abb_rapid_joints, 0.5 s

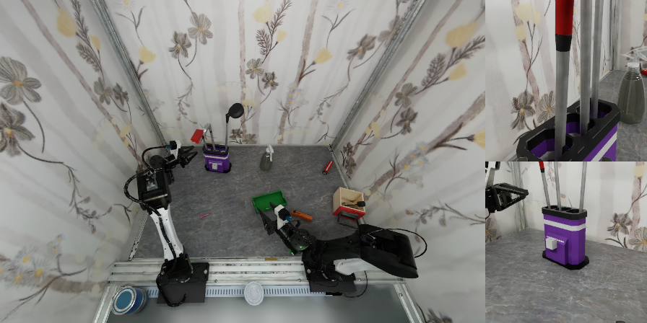R joints 70 77 10 71 36 -1, 204 -39 191, 83 55 3, 56 -83 0, 54. L joints 19 134 80 82 78 -23, 519 315 209, 50 -86 8, -86 -51 -8, 41. Camera -112 73 897, 63 -2 -78, -1 -100 1
T_ROB_R: MoveAbsJ [70.0,77.2,10.0,71.0,36.0,-1.0], vmax, fine, tool0;
T_ROB_R: g_MoveTo 53.8;
T_ROB_L: MoveAbsJ [19.3,134.1,80.3,81.6,77.6,-23.2], vmax, fine, tool0;
T_ROB_L: g_MoveTo 40.6;

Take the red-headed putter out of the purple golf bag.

T_ROB_R: g_MoveTo 54.4;
T_ROB_L: MoveAbsJ [16.1,131.8,82.3,67.0,74.5,-12.1], vmax, fine, tool0;
T_ROB_L: g_MoveTo 39.7;
